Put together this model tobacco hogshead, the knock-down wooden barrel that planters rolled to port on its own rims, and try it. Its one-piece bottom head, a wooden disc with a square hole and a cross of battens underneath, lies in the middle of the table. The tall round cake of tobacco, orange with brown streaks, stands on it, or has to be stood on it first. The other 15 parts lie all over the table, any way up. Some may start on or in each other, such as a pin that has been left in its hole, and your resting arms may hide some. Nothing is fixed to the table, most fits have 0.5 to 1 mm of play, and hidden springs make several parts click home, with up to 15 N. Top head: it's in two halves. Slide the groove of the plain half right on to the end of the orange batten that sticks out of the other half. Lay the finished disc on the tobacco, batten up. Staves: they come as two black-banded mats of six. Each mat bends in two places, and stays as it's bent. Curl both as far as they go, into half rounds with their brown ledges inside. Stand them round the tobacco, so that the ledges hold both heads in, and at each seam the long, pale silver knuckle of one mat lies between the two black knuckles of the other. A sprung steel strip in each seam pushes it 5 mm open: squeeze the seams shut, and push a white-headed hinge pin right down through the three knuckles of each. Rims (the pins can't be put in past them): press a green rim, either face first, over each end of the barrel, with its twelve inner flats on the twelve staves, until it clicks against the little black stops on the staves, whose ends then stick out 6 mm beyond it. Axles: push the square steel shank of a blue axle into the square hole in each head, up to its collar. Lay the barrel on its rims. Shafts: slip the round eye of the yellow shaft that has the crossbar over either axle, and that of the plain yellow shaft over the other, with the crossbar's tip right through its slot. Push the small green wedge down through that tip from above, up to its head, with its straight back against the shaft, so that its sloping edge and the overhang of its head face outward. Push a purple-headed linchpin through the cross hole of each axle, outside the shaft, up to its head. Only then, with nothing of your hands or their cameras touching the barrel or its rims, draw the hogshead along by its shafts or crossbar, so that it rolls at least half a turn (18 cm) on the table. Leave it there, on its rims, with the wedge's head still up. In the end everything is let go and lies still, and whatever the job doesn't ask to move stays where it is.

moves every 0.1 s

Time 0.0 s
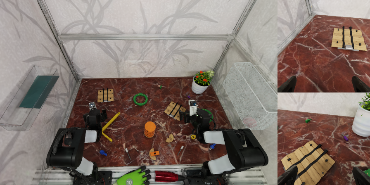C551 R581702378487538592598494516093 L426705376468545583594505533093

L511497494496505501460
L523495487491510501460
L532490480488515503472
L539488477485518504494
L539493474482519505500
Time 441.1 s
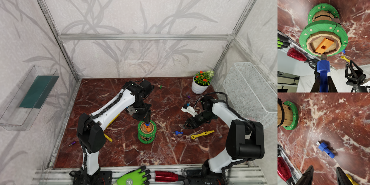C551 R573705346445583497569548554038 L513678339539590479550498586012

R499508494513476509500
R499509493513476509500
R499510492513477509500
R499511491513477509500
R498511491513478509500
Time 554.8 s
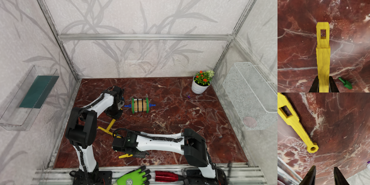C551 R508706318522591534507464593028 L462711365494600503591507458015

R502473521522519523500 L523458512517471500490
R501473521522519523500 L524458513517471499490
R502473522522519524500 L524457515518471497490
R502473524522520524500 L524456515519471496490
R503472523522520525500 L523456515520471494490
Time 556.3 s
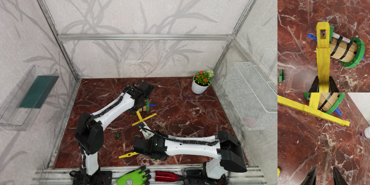C551 R525691331509566574575447539027 L495684372494590543590486542015

R531475512521518531500 L522468514516476485490
R530475514522519531500 L522467514516476483490
R531475515522519531500 L524464516517476482490
R532473518522519531500 L524464516517477481490
R532470520522519531500 L524464516516477480490
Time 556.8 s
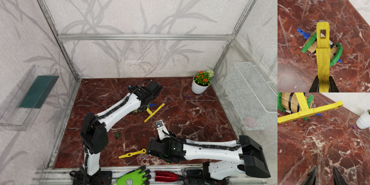C551 R540687333508554584591462516027 L505678374496585553573466559016

R526464524522519531500 L524464516516478479490
R522462527522518530500 L524463516516478478490
R506462529522518529500 L524463515515479478490
R493463529522518528500 L524463515515480477490
R476468526522517528500 L516468513512485482490
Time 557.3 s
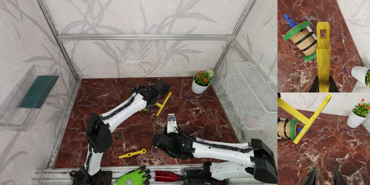C551 R545680341513541590598483494027 L514672376501578563549445568016

R467468524522517529500 L507474511510489488490
R475471519519514526500 L502478510508493492490
R482473521519513526500 L501479509507495494490
R489476522518513525500 L502480509507496495490
R488477524518513524500 L502480509507497496490
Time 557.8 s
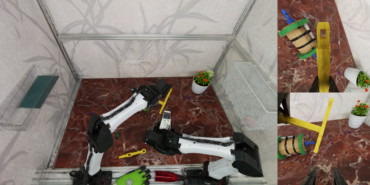C551 R537678347518532593598501481027 L515670377501576565542440569016

R491477522516511521500 L501482508506498496490
R495477520514509519500 L501488505504499498490
R499478518513508517500 L500494502
R500480518512508515500 L499495501
R500483517511507512500 L499498500
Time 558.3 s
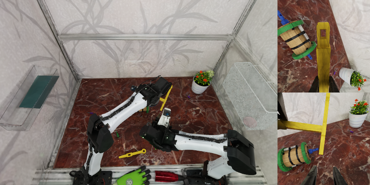C551 R535677352520527594596514475027 L516667379502573569539436566016

R501484516510506511500
R502484516510506510500
R503485515509506510500
R503487511508505508500
R504488508507504507500
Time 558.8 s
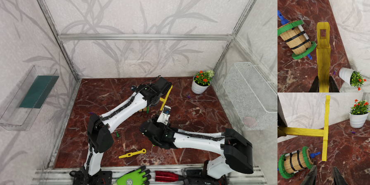C551 R534676355521525594595519474027 L516667379502573569539436566016

R504488506507504507500
R504489505507504506500
R505489505506504506500
R505489505506504506500
R505490504506504506500
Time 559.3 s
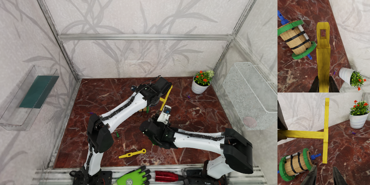C551 R535676356523523595594521473027 L516667379502573569539436566016

R503491502505503505500
R501492501503502504500
R501494500502501503500
R500495500
R500496500
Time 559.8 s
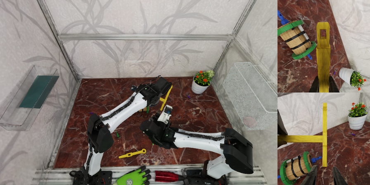C551 R535674357524520595593524471027 L516667379502573569539436566016

R500497500
hold
hold
hold
hold
